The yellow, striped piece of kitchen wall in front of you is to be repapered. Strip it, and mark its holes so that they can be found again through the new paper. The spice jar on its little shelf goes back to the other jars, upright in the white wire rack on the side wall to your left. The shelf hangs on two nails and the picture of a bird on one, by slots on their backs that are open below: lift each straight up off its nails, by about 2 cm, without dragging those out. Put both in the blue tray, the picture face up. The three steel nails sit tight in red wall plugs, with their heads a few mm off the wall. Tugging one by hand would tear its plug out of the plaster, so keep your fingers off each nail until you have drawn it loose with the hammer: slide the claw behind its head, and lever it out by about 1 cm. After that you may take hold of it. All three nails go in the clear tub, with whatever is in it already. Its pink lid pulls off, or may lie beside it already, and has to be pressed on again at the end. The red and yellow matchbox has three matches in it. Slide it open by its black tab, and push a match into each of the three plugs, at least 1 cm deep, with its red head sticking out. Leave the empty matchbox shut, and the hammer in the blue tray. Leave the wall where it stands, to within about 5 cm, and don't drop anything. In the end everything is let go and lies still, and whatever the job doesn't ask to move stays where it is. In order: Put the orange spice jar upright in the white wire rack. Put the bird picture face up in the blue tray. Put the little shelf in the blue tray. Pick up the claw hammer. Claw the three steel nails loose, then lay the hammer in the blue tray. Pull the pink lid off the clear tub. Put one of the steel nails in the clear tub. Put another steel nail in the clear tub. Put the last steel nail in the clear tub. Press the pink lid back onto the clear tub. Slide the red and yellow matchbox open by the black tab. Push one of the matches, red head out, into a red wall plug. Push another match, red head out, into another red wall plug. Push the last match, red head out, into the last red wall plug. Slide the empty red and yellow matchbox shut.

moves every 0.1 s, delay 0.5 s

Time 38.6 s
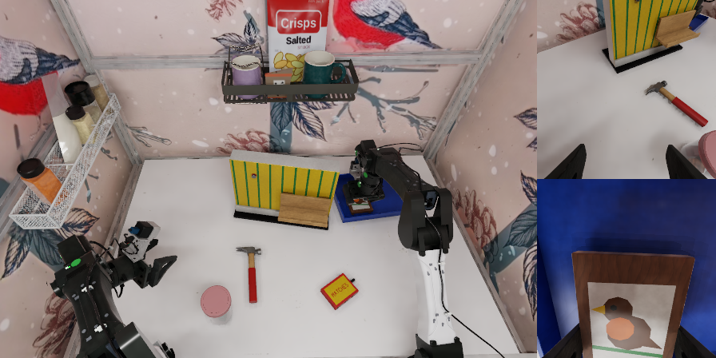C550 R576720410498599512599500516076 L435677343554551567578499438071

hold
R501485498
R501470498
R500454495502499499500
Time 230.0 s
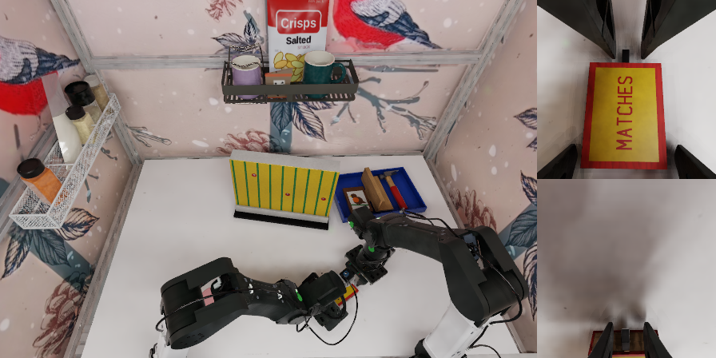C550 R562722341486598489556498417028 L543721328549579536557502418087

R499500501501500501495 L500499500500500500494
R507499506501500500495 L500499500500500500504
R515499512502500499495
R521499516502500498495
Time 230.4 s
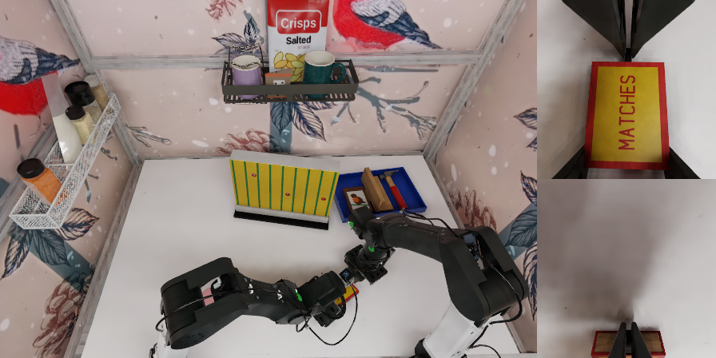C550 R562722341486598489556499417006 L543721328549579536557502418064

R525499519503499497495
R519499515502499497495
R519499515503498496495
R519499515503498496495
R521499516503498496495
R518499515503498496495
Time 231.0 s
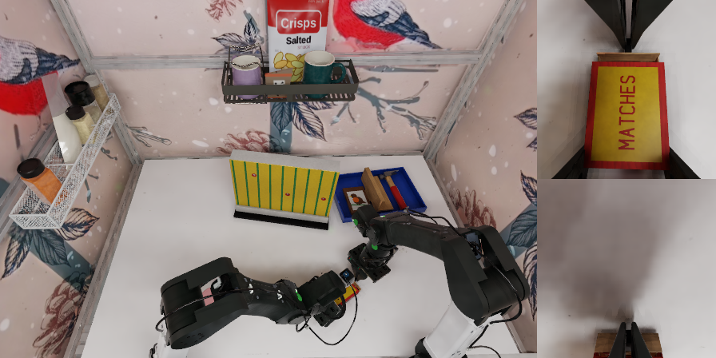C550 R565722343486598490555499417006 L543721328549579536556503417064

R516499514503498495495
R515499513503498495495
R516499514504499495495
R518499514504499495495
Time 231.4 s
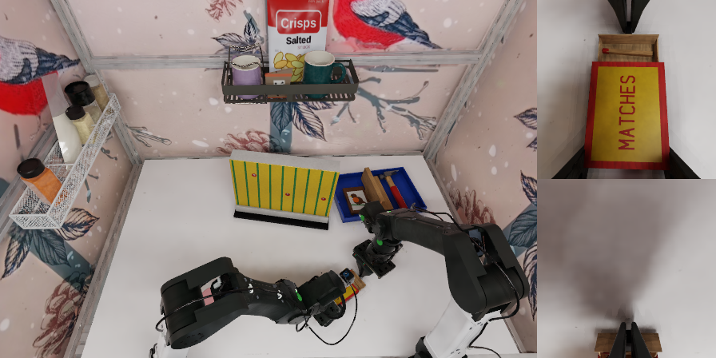C550 R569722345486598490555499417006 L543721328549579536556503417064

R518499515504499494495
R518499515504499494495
R515499513504499494495
R513499512504499495495
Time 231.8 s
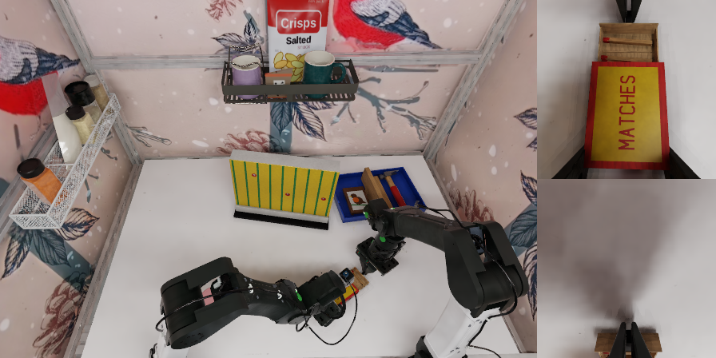C550 R571722347486598490555499417006 L543721329549579536556503417064

R512500511504499495495
R512500511504499495495
R512499511504499495495
R512499511504499495495
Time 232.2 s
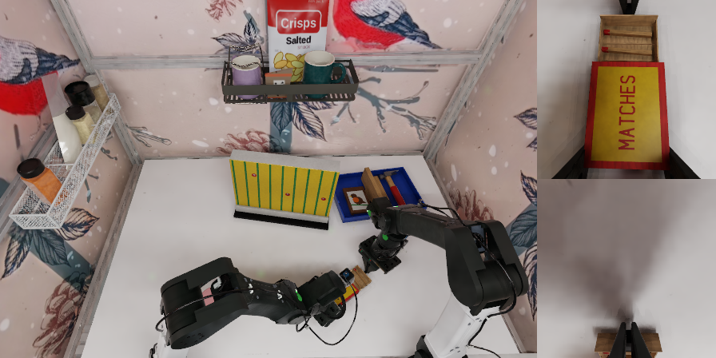C550 R573722348486599490555499417006 L543721328549579536556503417064

R512500511504499495495
R511500511504499495495
R511500511504499495495
R511499510504499495495
R511499510504499495495
R511500510503499495495
R511500510503499495495
R511499510504499495495
R511499510504499495495
R511499510504499495495
R511499510504499495495
R511499510504499495495
R511499510504499495495
R511499510504499495495
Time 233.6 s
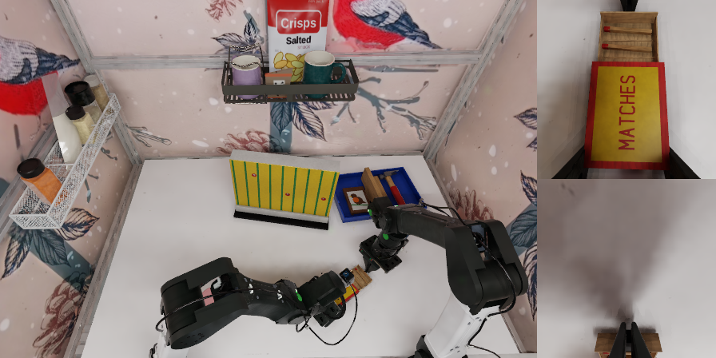C550 R574722349487599490556499417006 L543721328549580536557503418064

R511499510504499495495
R510499509503499495495
R508500508503499495495
R506500506503499496495
R505501505502499497495
R505501505502499497495
R505501505502499497519
R505501504502499497519
R503501503501500498515
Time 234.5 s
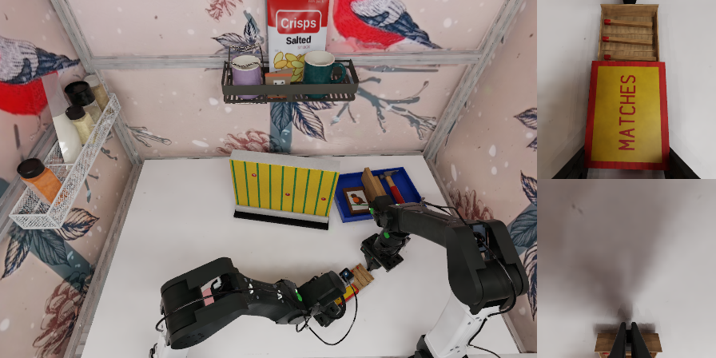C550 R575721350488599491556499417006 L543721328549580536557502418064

R498501497
R495501495498500502500
R494501494497500503500
R494487493497500503500
R494473492497500504500
